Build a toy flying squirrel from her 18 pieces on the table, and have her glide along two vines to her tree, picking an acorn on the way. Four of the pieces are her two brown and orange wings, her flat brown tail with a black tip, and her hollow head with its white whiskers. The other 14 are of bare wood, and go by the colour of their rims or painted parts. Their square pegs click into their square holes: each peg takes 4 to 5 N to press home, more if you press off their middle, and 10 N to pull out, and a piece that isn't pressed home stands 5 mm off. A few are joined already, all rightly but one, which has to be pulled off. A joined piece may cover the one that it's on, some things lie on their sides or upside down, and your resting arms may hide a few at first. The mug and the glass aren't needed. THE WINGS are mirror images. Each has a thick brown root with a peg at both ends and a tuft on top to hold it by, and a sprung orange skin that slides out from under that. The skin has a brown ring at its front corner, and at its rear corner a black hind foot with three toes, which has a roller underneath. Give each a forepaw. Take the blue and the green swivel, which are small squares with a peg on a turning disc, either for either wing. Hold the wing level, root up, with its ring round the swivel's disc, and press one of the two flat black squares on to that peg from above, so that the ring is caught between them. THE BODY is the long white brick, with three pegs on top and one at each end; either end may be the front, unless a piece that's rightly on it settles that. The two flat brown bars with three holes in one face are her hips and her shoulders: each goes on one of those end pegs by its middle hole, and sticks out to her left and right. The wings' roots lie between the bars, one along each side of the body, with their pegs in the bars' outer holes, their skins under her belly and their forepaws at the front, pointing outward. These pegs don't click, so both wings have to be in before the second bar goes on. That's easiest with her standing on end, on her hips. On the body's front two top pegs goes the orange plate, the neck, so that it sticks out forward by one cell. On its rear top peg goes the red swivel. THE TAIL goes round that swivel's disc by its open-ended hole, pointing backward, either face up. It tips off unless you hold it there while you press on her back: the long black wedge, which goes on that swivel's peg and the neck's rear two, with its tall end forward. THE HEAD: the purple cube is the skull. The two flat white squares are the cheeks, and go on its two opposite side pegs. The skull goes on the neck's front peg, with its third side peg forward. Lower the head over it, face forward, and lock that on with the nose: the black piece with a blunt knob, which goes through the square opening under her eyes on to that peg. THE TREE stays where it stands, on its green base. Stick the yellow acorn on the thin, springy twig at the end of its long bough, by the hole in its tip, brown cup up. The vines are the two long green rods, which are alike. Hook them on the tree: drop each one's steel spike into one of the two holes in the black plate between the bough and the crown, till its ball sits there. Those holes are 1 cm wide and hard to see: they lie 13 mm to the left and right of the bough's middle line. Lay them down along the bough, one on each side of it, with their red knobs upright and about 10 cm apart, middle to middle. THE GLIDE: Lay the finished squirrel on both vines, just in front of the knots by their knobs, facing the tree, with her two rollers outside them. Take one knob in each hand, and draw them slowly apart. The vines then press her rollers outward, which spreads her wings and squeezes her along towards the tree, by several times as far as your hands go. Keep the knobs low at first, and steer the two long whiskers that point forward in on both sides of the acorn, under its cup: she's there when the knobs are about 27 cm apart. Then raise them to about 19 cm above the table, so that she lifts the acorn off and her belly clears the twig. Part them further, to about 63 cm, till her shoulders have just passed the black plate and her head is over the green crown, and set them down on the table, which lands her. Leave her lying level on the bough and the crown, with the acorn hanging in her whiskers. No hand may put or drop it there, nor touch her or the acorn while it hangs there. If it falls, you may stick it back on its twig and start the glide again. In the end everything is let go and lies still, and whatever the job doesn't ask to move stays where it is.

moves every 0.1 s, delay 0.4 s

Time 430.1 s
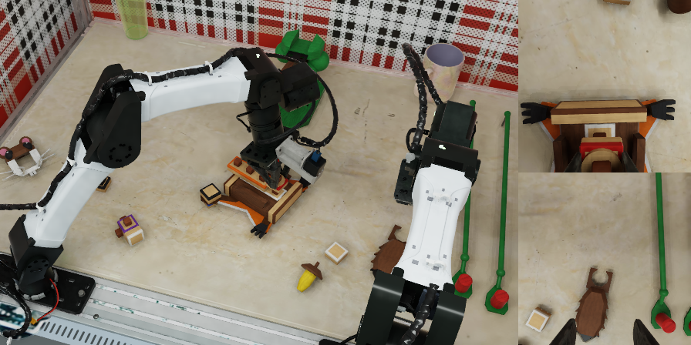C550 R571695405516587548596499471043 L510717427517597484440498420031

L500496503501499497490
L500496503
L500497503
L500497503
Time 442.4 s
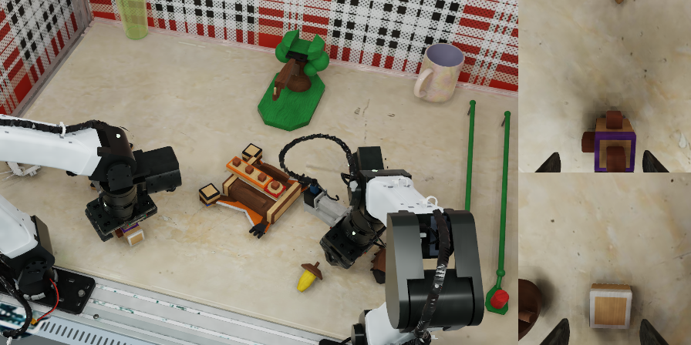C550 R538731398481597517568501573053 L437729410485597520579500561065

R498506506 L503506503
R498504505 L502504502
R499502504 L502502501
R499501504 L502501501
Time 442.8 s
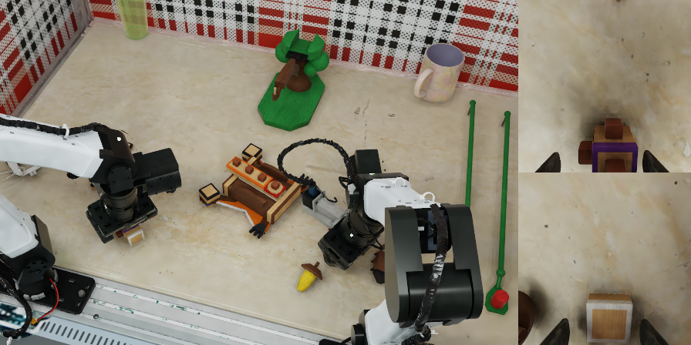C550 R538734399481597517568500573053 L437731411485597520580500561065

R499500504 L502501501
R499500503
R499500503
R499500503
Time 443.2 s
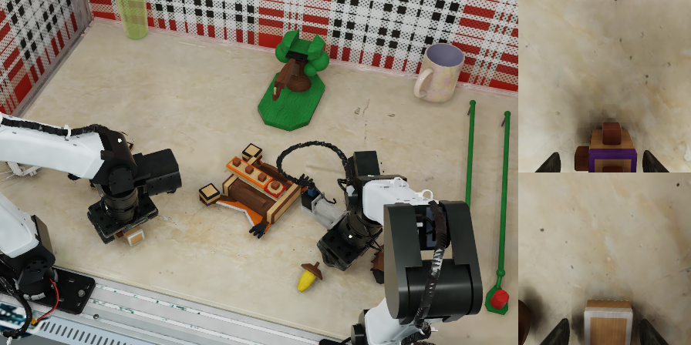C550 R537735400481597518568500573053 L437732411486597520580499560065

R499500503
R499500503
R499500503
R499501503
R500501502
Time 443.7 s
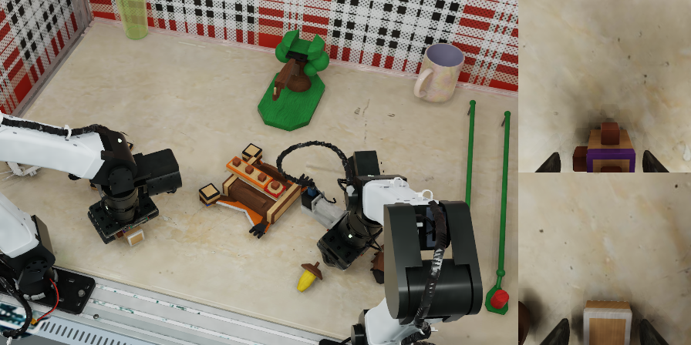C550 R537735400481597518568500573053 L438733411486597520580499560065

hold
hold
hold
hold
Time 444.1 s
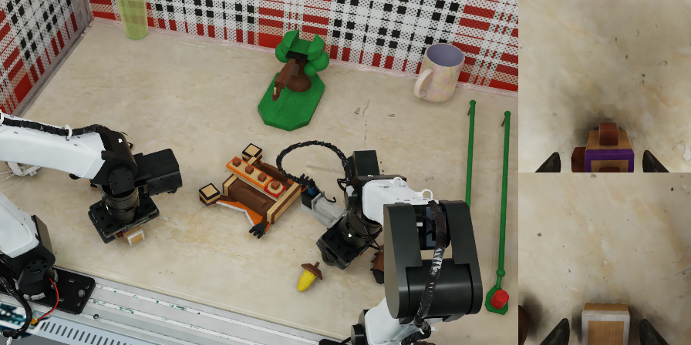C550 R537735400481596519569499572053 L438733411486597520581499559065

R500500499499500500460 L500500500500500500460
R500500499499500500460 L500500499500500500460
R500500499500500500465 L500500500500500500460
R500500500500500500471 L500500500500500500460
R500500500500500500471 L500500500500500500460
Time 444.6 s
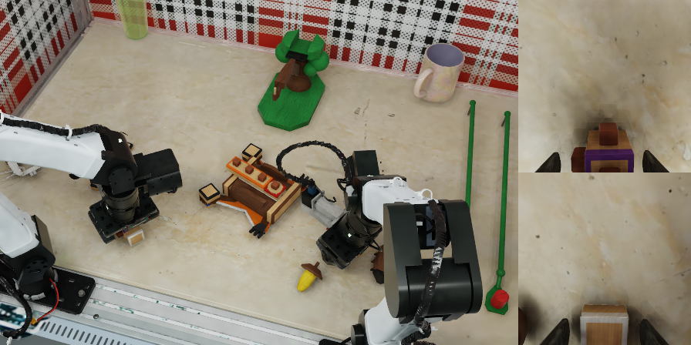C550 R537735401481596519569499572044 L438733411486597520581499559056

R500500500500500500471 L500500500500500500460
hold
hold
R500493499 L500493499
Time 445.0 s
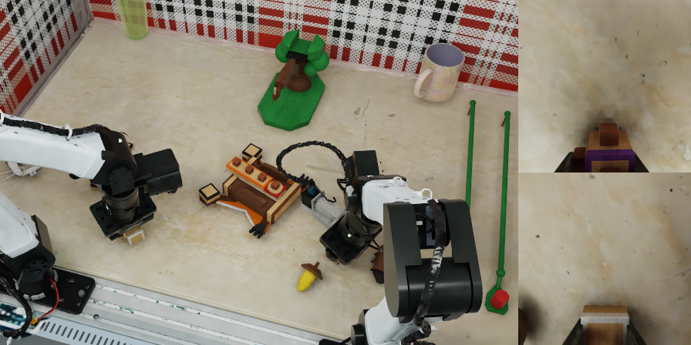C550 R537735401481596519569499572030 L438733411486597520581499559042

R500485499 L500486499
R500467499 L505474500499507497490
R499449501 L511462501498515494490
R487434504506498506490 L521459501495531489490
R476431500508496511490 L527462499492544487490
R466433493509493516490 L531466496489554486490
R460434493510492519490 L536467495488560484490
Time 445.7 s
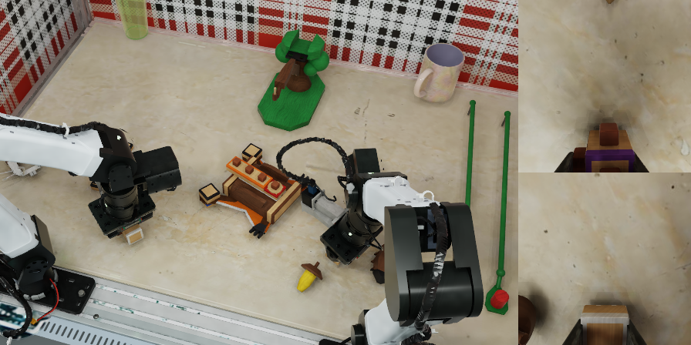C550 R537731400481596518569500572030 L438729412487597521583499556042

R458432495512492521490 L541465494489564481490
R457430498513492522490 L543464493490566479490
R457428500514493523490 L544464491494566477490
R456427501515493523490 L544463490497565475490
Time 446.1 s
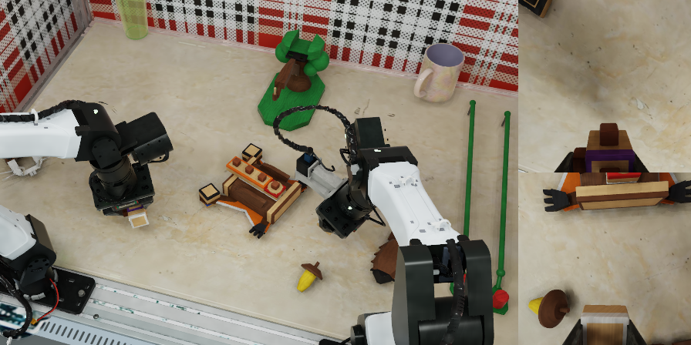C550 R530711403470591528566498575030 L444719414505599516597491524042

R456426502515493523490 L543462490504562472490
R456423504517493524490 L542461492508560469490
R459424507518494523490 L541460493514557465490
R461426508518494523490 L542459495518555461490
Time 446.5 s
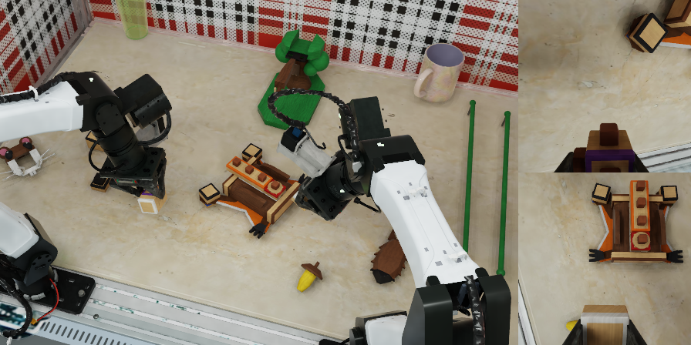C550 R518692402450579536559501580030 L454710415525597497592475470042

R467450511515496517490 L544457496522553457490
R472473514512498512490 L547454499524552454490
R480487514509500507490 L549451500525551451490
R486495514506501504490 L549449501526551450490
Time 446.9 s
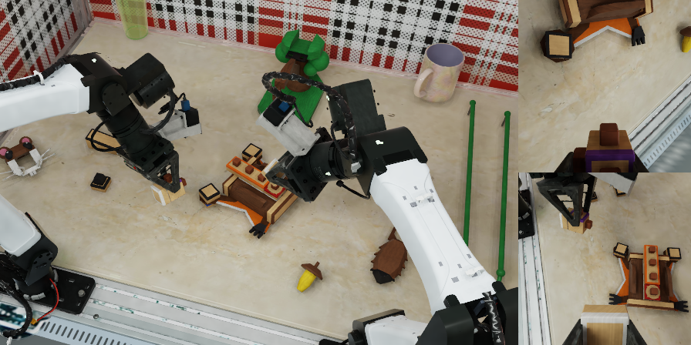C550 R505675402433563539553503585030 L463702413542589484556461427042

R493493513506503503490 L547448499525548451490
R497489511507503503490 L544446497524546452490
R499488508507503502490 L537449493518534462490
R500487507507502502490 L529454490512523471490
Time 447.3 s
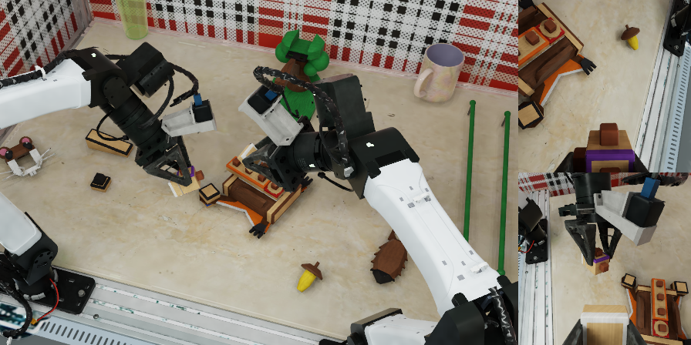C550 R497669403425554539548503587030 L472696413560576474503465406042

R500488507507502502490 L519463489507514480490
R501488507507502501490 L514470490503509485490
R501488506507502501490 L511476492501507488490
R501488506506502501490 L510478493501506489490
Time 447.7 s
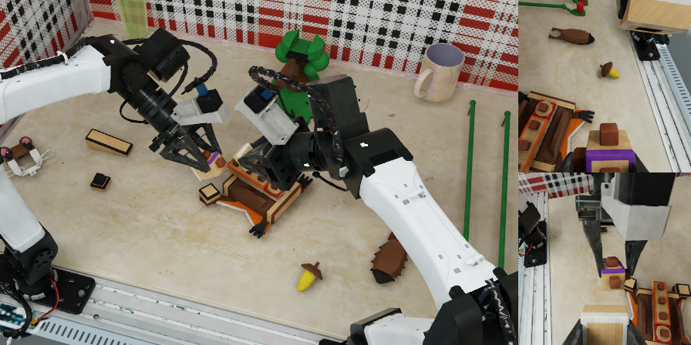C550 R496670405425553540549504587030 L483687415570561462460489409042

R501488506506502501490 L510478494501505489490
R501488506506502501490 L510478494500505490490
R501488506506502501490 L510479494500505490490
R501488506506502501490 L510478494500505490490
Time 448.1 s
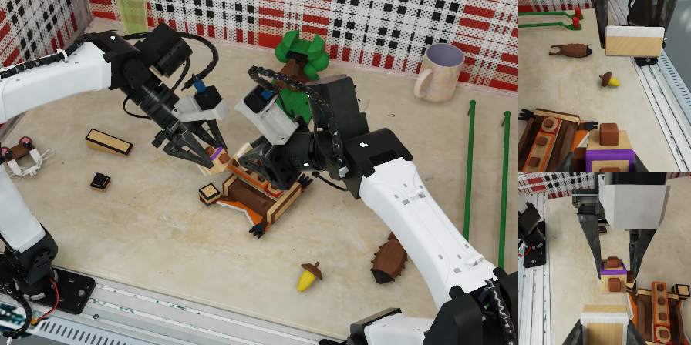C550 R495670405425553540549504587030 L484684414571558461455495411042

R500488505506502502490 L510479494500505490490
R500488504506501502490 L510479493500505490490
R500490502504501502490 L509479493500505490490
R500493501503500501490 L509479493500505490490
R500494501 L509479494500505490490
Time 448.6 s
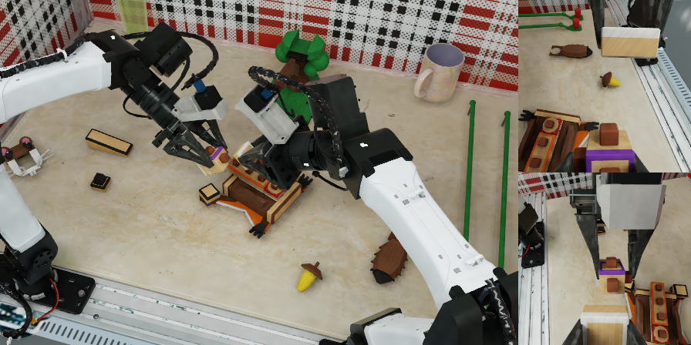C550 R496670405426552541550502587030 L484684414571558461455495411042

R500494501 L509479494500505490490
R500494501 L509479493500505490490
R500494501 L509479494499504490490
R500494501 L509479494499504490490
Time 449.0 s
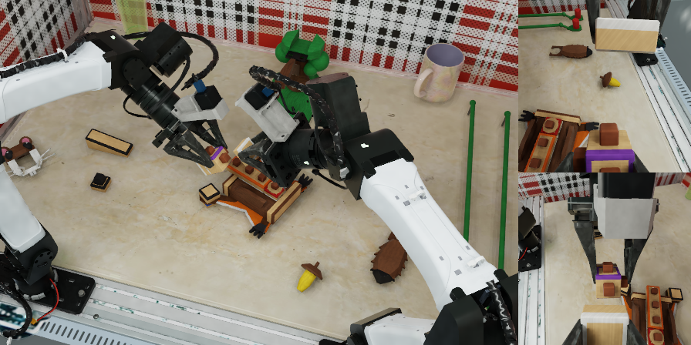C550 R496669406425551543550501586030 L484684414571558461454496411042

R500495501 L509479493499504490490
R500495501 L509480494499504490490
R500495501 L509480494499504490490
R500495500 L509480494499504490490
R500495500 L509480494499504490490
R500496500 L509480494499504491490
R500496500 L508481494500504492490
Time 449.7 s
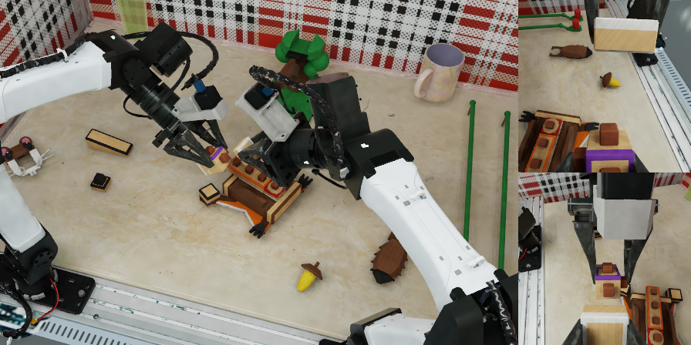C550 R496668406425550543550501586030 L484684414571558460454496411042

R500496500 L506484495500503493490
R500496500 L505488496500502495490
R500496500 L504489496499502495490
R500497500 L503490496499502496490
R500497500 L503490496499502496490
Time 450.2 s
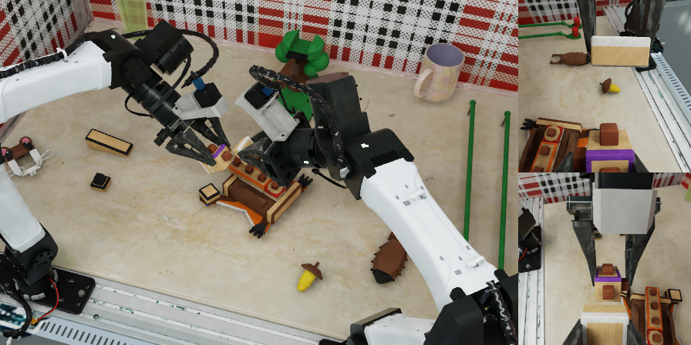C550 R496668406425550543550500586030 L486682414573555459453498412042

R500497500 L503490497499502496490
R500497500 L503490497499502496490
R499499501 L502493498500501497490
R498502502 L500496499500501499490
R495508506501499502490 L500496499
R492513508501498503490 L501496498
R492517506499498503490 L501496498
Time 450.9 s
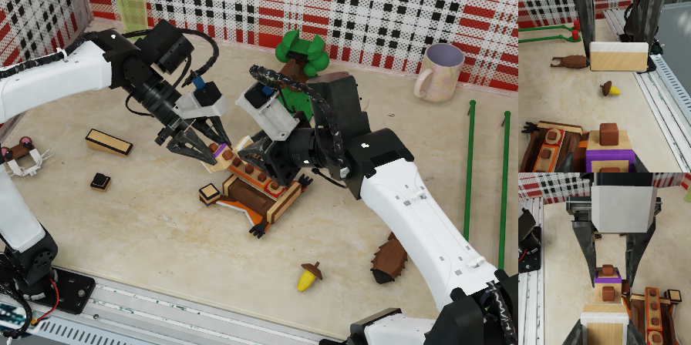C550 R496668406425550544550500586030 L486681413573554459452498412042

R491520505497498502490 L500496499
R491517504497498502490 L500496499
R490516503497498502490 L501496498
R492515501497498502490 L501496498
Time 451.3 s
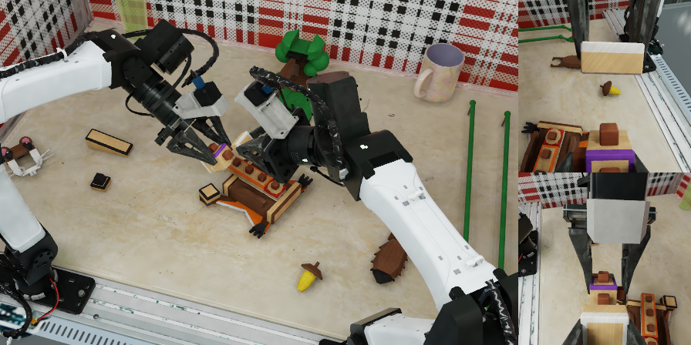C550 R495668408424547545550498586030 L486681413573554459452498412042

R492515500497498501490 L500496498
R492516501496498501490 L500496499
R491516501496498500490 L501496498
R493517500496499500490 L501496498
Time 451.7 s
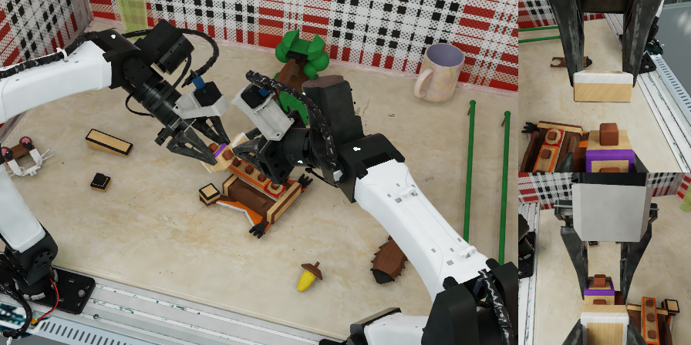C550 R493670410424546545550498586030 L486681413573554459452498412042

R494516499496499500490 L501496499
R496515499496500500490 L501496498
R498513499496500500490 L500496499
R499514499496500499490 L501496498
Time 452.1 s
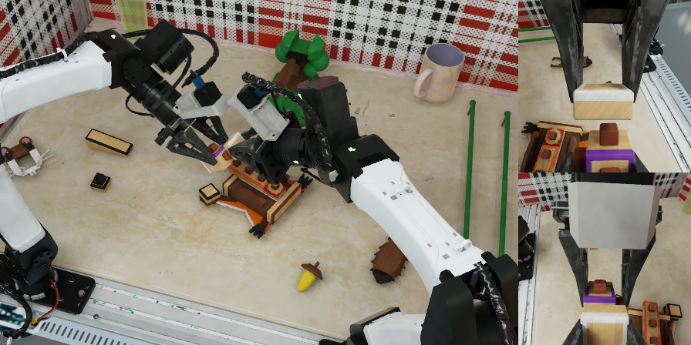C550 R491671411423545545549498587030 L486681413573554459452498412042

R499515499496500499490 L501496498
R499515499496500499490 L501496499
R499515499496500499490 L501496499
R499514499496500499490 L500496498
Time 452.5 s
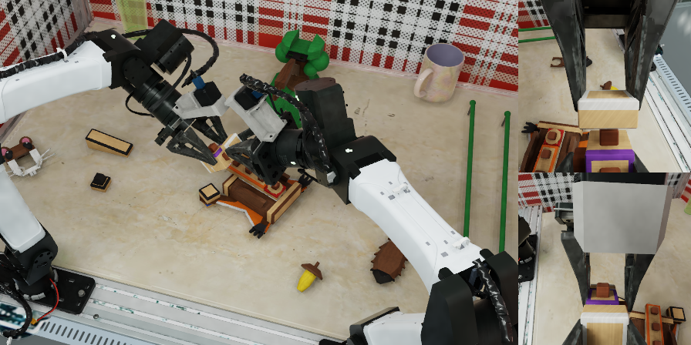C550 R490671411422544544549498587030 L486681413573554459452498412042

R499514499496500499490 L501496498
R499512499496500499490 L500496498
R499509499497500499490 L500496499
R499509499497500499490 L501496499
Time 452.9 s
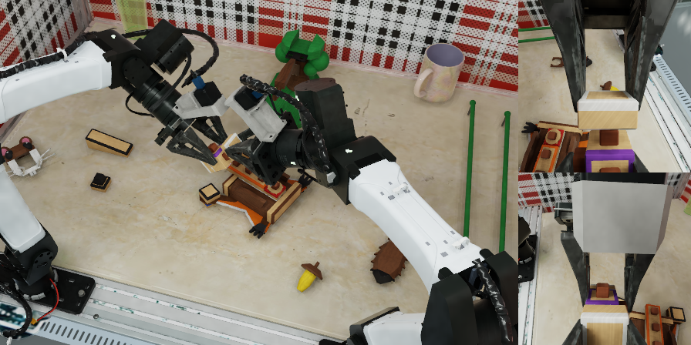C550 R490672411422544544549498587030 L486681413573554459452498412042

R499509499497500499490 L501496498
R500509499497500499490 L501496498
R500509499 L500496499
R500508498 L500496499
R500507498 L501496498
R500507498 L501496498
R500507499 L500496499
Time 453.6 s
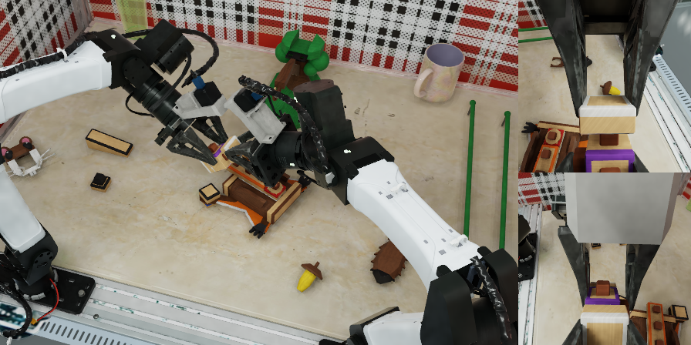C550 R490673411422545544549499587030 L486681413573554459452498412042

R500507499 L500496499
R500507499 L500496499
R500507499 L501496498
R500507499 L501496498
R500506499 L501496498
R500504499 L501496499
R500502499 L501496499
L501496499
L501496499
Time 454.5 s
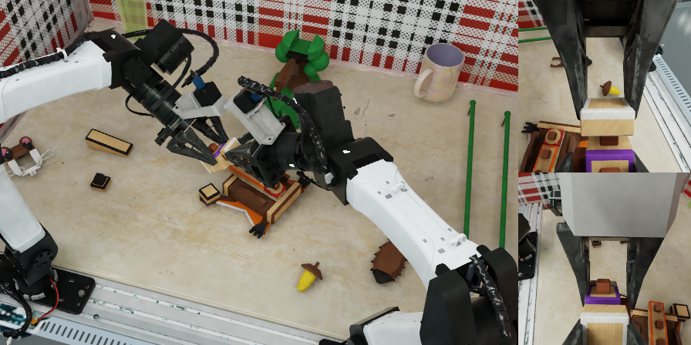C550 R490674411422546543549500587030 L486681413573554459452498412042

R502500498 L500497499
R504498497 L500499499
R506495496
R509493494
R509491493
